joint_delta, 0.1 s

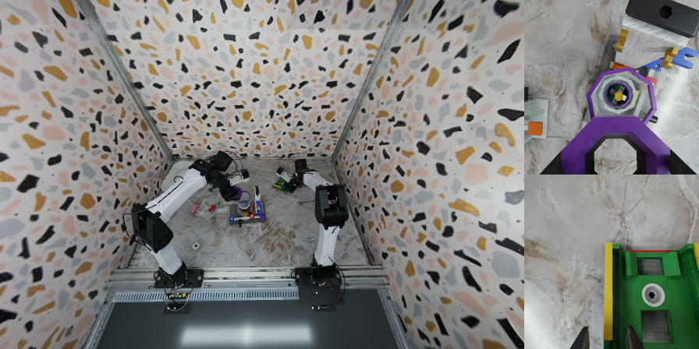R joints 6 116 82 -34 -23 -41, 453 -198 68, 33 42 -85, 78 -62 0, 29. L joints -30 102 100 -69 13 31, 320 70 209, 16 -36 -92, -90 -43 1, 72. Camera -138 -48 898, 64 -2 -77, -1 -100 1

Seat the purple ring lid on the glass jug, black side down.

R500500500500500500501 L472503505548486420459
